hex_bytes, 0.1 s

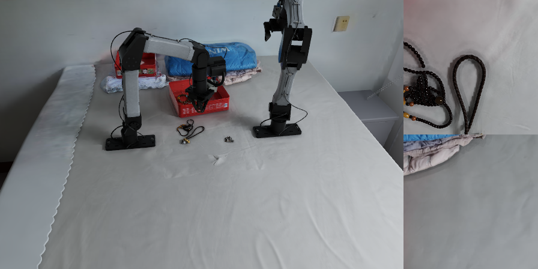R 330 555 1380, -8 88 46, 99 2 12, 92. L -8 746 1111, 1 100 -1, 81 -1 -59, 28. Camera 856, 0 62 78, 100 0 0

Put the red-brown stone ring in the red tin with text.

8008008008008008000008A57B680280880D770C26
